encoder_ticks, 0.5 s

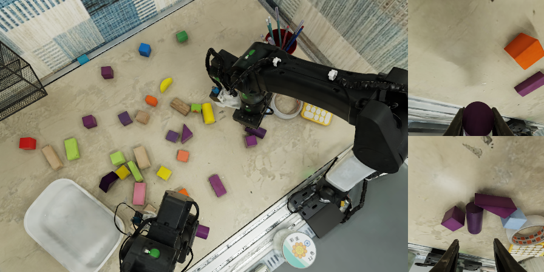R joints 15 101 73 -73 3 -13, 265 -244 82, -18 -9 -98, 47 -88 0, 42. L joints -55 83 50 -45 11 -92, 132 59 71, -5 -27 -96, 60 -78 19, 30. Camera 151 1 762, 22 -15 -96, -57 -82 0
2221,3198,2882,1220,2079,1897,42,1420,2995,2620,1535,2169,997,30

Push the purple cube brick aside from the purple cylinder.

2220,3204,2882,1219,2077,1898,41,1380,2873,2514,1686,2095,1200,27
